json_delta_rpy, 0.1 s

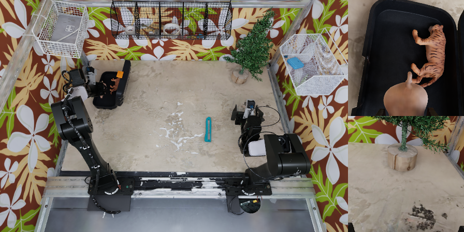R 355 -325 112, 96 -18 -22, -16 -98 10, 91. L 496 414 79, 65 -17 -74, -3 -98 20, 32. Camera -170 25 980, 48 0 -88, 0 -100 0

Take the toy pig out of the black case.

{"left": {"position": {"x": -2.1, "y": 0.2, "z": 1.5}, "rotation": {"roll": 0.0, "pitch": -0.2, "yaw": -0.1}, "grip": 0.18}}
